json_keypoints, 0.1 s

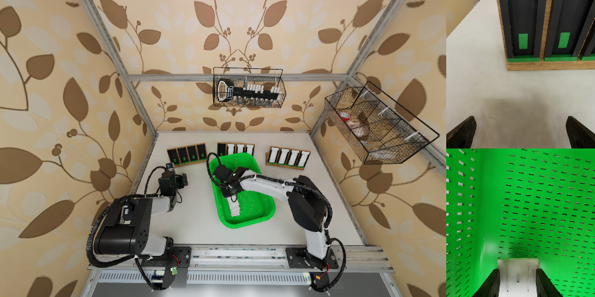R 282 37 37, 24 9 -97, 38 -93 1, 38. L 361 340 43, 80 19 -56, 22 -97 -2, 94. Camera -47 61 792, 63 1 -77, 1 -100 -1
{"right": {"points": [253.8, 25.8, 153.2, 271.5, 63.4, 37.0, 293.3, 9.7, 37.4]}, "left": {"points": [264.2, 316.9, 110.9, 373.4, 284.4, 42.5, 347.8, 395.9, 44.2]}}

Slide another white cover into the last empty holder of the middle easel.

{"right": {"points": [252.7, 24.7, 156.8, 272.2, 61.5, 41.0, 292.5, 11.5, 41.2]}, "left": {"points": [264.1, 316.9, 110.9, 373.4, 284.4, 42.4, 347.8, 395.9, 44.3]}}
